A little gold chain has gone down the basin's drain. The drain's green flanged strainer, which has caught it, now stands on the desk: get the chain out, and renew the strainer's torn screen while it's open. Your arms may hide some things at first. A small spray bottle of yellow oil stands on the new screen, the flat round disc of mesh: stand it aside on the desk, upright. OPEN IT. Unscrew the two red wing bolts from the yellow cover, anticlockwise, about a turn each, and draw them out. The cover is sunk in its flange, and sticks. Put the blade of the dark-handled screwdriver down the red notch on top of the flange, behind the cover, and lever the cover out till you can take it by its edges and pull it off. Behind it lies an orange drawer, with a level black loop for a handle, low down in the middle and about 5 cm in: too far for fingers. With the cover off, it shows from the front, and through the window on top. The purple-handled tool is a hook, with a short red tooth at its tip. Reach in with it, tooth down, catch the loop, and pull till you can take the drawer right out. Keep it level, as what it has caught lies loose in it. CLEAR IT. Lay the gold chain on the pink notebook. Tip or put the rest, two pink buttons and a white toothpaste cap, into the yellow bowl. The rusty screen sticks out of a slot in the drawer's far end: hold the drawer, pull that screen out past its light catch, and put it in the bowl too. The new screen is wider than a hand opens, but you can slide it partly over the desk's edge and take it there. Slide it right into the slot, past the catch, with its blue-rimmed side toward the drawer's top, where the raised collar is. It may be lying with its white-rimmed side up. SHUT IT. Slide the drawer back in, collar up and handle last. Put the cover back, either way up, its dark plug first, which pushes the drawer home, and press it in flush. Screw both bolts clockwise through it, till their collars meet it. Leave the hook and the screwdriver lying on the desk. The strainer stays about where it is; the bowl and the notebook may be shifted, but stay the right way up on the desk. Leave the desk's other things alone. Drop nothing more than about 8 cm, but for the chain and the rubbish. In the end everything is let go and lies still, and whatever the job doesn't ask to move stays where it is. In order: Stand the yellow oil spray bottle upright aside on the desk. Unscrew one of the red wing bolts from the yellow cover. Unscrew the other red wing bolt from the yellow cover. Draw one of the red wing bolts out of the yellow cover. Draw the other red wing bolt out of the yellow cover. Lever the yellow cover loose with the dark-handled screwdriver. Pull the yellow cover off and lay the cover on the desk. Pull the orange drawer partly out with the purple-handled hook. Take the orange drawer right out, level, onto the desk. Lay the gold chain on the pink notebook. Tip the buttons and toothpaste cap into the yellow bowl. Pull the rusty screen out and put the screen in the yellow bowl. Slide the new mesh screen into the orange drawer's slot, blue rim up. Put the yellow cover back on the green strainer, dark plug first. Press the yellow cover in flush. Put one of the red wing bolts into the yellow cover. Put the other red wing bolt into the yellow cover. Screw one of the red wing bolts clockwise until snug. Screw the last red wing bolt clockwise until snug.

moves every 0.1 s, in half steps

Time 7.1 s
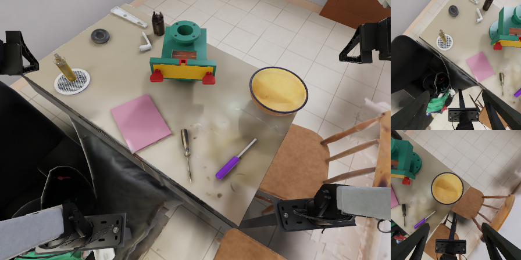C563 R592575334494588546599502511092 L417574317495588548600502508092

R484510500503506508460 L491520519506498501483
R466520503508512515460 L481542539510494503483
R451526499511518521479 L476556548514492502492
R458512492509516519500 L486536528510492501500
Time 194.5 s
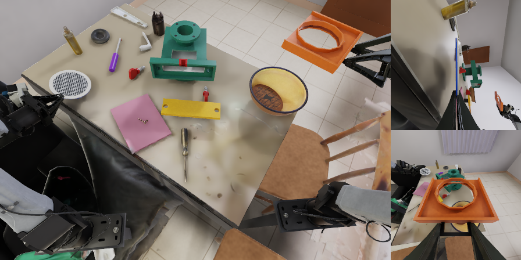C563 R583572333433547558565499576052 L397639350554519582531405502004

L563422505535524533497
L571428502535526532497
L569432501534524528497
L573430500536526529497
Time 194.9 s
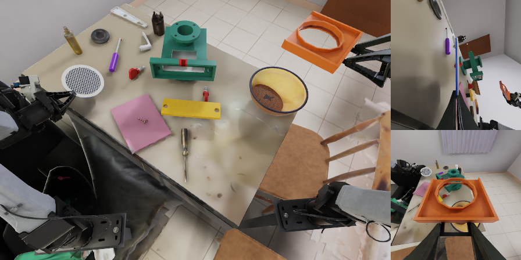C563 R583572333433547558565499576052 L409635350560518578540409490004

L574428496536526527497
L572430494536526527497
L574428494538526527497
L576426491540526527497
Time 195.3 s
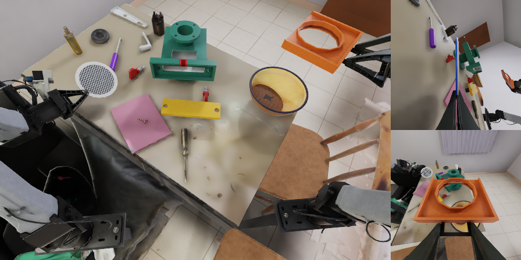C563 R583572333433547558565499576052 L421631348567517572547415477004

L571428490540524523497
L573428488540524523497
L577432485537524521497
L573434486537524521497
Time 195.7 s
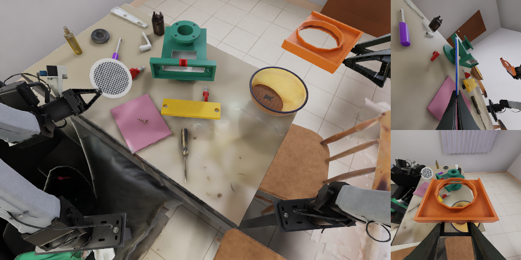C563 R583572333433547558565499576052 L434627346574515566550423461004

L572432484541524520497
L574432480543524518497
L572434480539524517497
R483522492500490502490 L573436476536524515497
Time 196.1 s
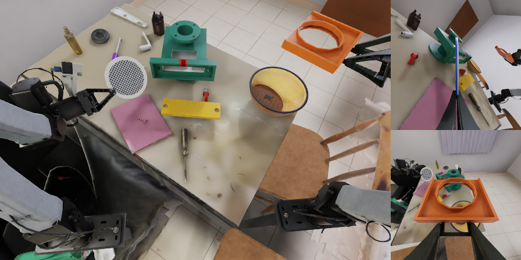C563 R583572333433547558565499576052 L446622343580512559550433446004

R464544485500478502490 L573432476541524517497
R455558480500472502490 L571436474540522515497
R444558477502466502490 L571434472542522514497
R442558476504462501490 L572436468542522512497
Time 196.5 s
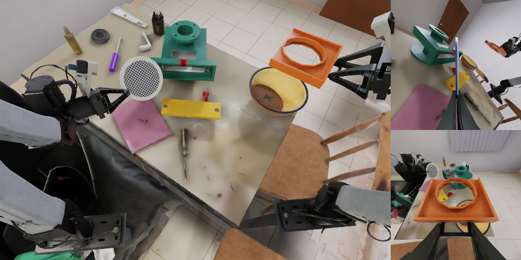C563 R578581330426548548555501583052 L459617339585510551547444432004

R444556477506464501490 L567438471542520510497
R444560477504464501490 L568438468542520510497
R442564476505462503490 L568438466542520508497
R446560475503464504490 L566438465544520508497
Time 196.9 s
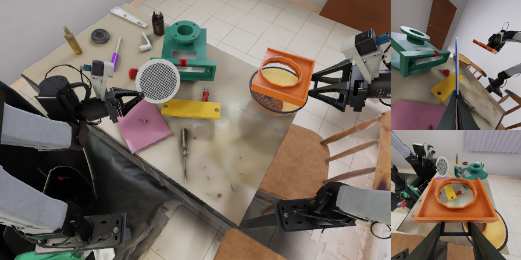C563 R569591327419547534539501592052 L471613333590506543541457420004

R446562475505464503490 L563436463543520506497
R444562475505464503490 L565438461543520504497
R446558473503466504490 L561438461543520504497
R463538481501476504490 L537450475577512519497
